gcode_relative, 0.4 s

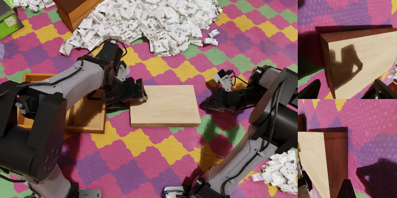R 311 -264 35, 15 68 -71, 5 -73 -69, 0. L 311 -2 66, 2 -54 -84, 5 -84 54, 88. Camera 0 8 716, 44 -9 -90, -3 -100 8

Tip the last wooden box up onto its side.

T1 G91 G1 X-2.6 Y30.1 Z3.8 A0.0 B0.0 C-0.1 S0.0
T2 G91 G1 X1.7 Y-31.0 Z-1.0 A0.4 B-0.2 C0.5 S89.3
